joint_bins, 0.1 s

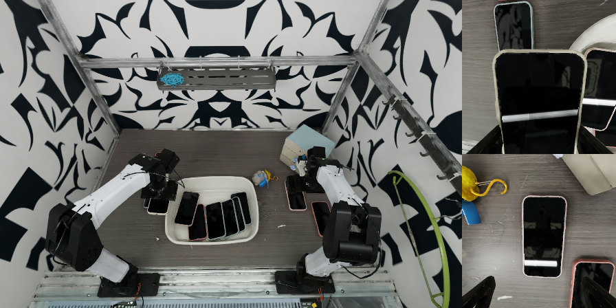R joints -8 88 64 -52 -4 -8, 318 -336 97, 24 4 -97, 2 -100 -3, 90. L joints -26 90 74 -70 -14 -23, 277 217 130, 15 19 -97, -2 -98 -19, 74. Camera -128 -42 885, 63 -1 -78, -2 -100 0

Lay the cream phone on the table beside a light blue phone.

128 128 128 128 128 128 255 135 128 128 129 130 133 168
